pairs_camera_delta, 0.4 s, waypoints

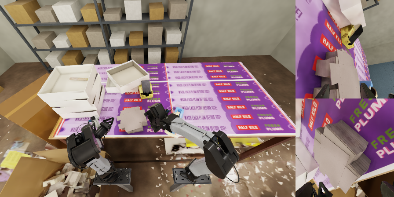R 13 143 822, -39 13 91, 50 86 10, 92. L -251 153 866, 44 -55 71, 38 -60 -70, 43. Camera 860, -2 -65 -76

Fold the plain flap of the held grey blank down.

L: position x=+1 y=+10 z=+0 rotation rx=-0.4 ry=+0.5 rz=-0.1 grip=+1
